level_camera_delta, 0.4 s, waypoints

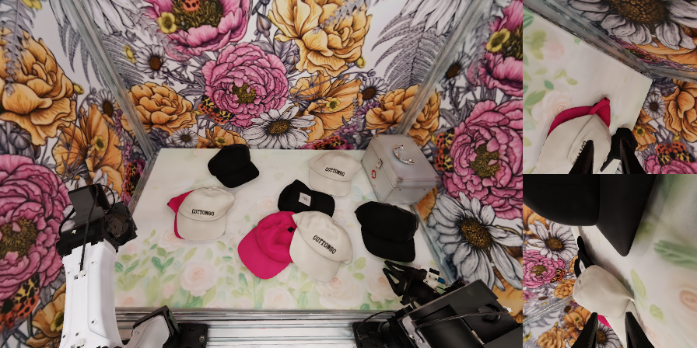R 393 725 234, -39 46 80, -4 86 -51, 26. L -386 585 320, -30 77 56, -36 -64 68, 26. Camera 795, 0 76 64, 100 0 0

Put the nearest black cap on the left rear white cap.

R549508508512498478499 L500500500500500500501
